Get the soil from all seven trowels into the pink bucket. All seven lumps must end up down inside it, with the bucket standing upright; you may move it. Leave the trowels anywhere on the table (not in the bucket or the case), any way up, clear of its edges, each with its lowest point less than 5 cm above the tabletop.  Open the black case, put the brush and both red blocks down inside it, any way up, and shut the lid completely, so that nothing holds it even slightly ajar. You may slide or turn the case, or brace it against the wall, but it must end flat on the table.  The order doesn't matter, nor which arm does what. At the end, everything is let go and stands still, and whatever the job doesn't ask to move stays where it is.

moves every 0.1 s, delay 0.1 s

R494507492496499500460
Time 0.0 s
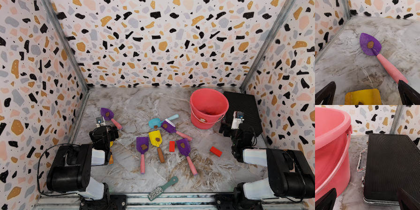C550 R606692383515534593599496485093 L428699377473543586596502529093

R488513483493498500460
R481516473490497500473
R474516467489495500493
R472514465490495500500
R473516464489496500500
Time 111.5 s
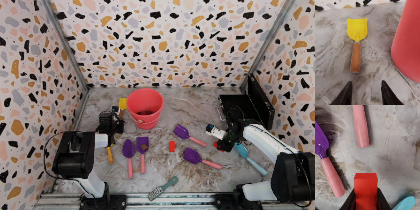C550 R584702349486598513562498578029 L448702390510558581599501488041

L514487467503490500500
L513490466502490500500
L511494464501489500500
L509497462500489501500
L508499461499489501500
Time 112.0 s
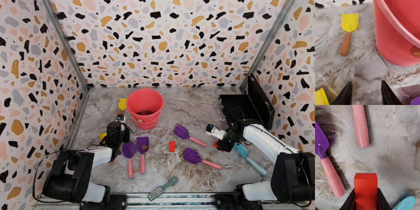C550 R584702349486598513562498578029 L457700375506556582600502491041

L507499460499488501500
L506500459499487502500
L504502458499487503500
L502502458500486503500
L500502458500486504500
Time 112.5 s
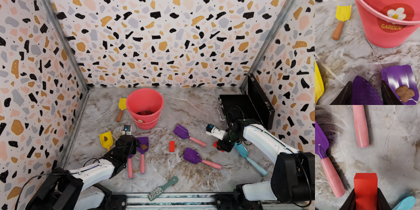C550 R584702349486598513562498578029 L466700359502557582600504494041

L499501458501485504500
L499499460502486503500
L500496461503486502500
L502490465505486501500
L506487471507487498500
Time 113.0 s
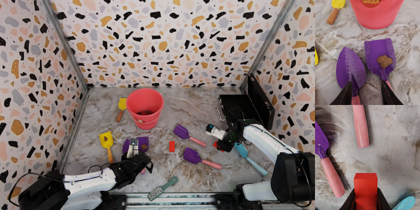C550 R584702349486598513562498578029 L475703342499559581600507496041

L505490477507487497500
L501492482507488496500
L500491487507489496500
L500489491507491496500
L497488496507492497500
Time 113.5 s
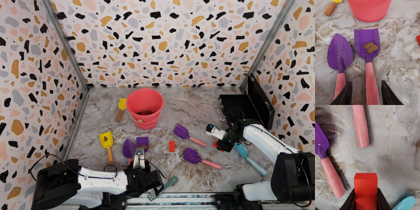C550 R584702349486598513562498578029 L482703332497558581600503502041

L496491499507494499500
L495493501507495500500
L497495501506497501500
L499495501506498500500
L500495501506498500500
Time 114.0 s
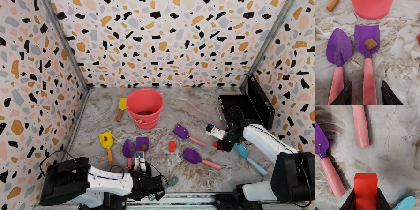C550 R584702349486598513562498578029 L483705330495558581600501506041

L500496501506498500500
L499494501506498500500
L499491502507499500500
L498489503507499500500
L497489504507499501500
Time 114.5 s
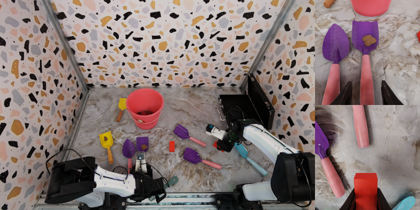C550 R584702349486598513562498578029 L484707329495558581600500506041

L495489504506498501500
L494490504506498502500
L495491503505499502500
L496492502504499502500
L498494501
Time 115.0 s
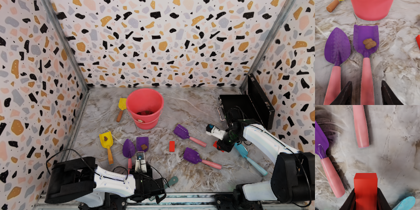C550 R584702349486598513562498578029 L484706330494555584600500507041

L499496501
L501497500
hold
hold
hold
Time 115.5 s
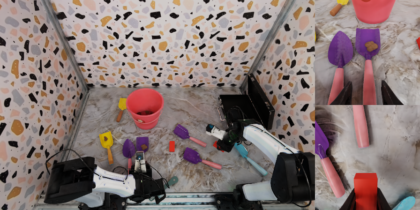C550 R584702349486598513562498578029 L483704330493553585600501508041

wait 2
R507500508500506500490 L510508503500501494500
R514500516501512500490 L519514507501501488500
R524499525501520500490 L516524508501501491500
R531499531502526500490 L507532507500501496500
R533498534501528500490 L499530505499501501500
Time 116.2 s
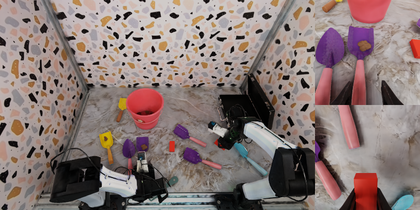C550 R588703353487598514571499571029 L487708332497552585600493507040

R534499533501529499490 L495526503498501503500
R533499531501528499490 L494519501498501504500
R532500528500527499490 L491516500497501506500
R533500528500527499490 L491512499498500505490
R534500529500528499490 L492510499498500504490
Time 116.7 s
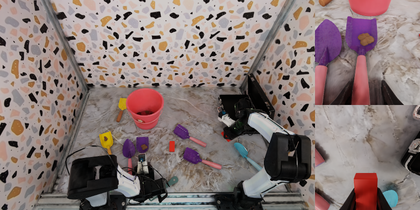C550 R599703366491598518590500543029 L486714333496552585600497507038

R535500528499529498490 L493509499498500503488
R535500528499530498490 L494508499498500503493
R535501526498530498490 L494508499498500503490
R536501524498530499490 L494508499498500503493
R536501524498530499490 L494501499498500502489
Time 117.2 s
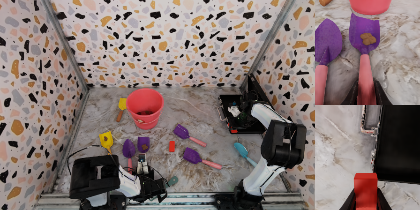C550 R611703380498598520599500510029 L485715333495552585600498507021

R536501525499529499490 L495493499498500502490
R534510525500525498490 L494479499498501502481
R533518523502522498490 L496464499498501502481
R532524522503519498490 L498455500499501501481
R527532515502513498490 L499461500
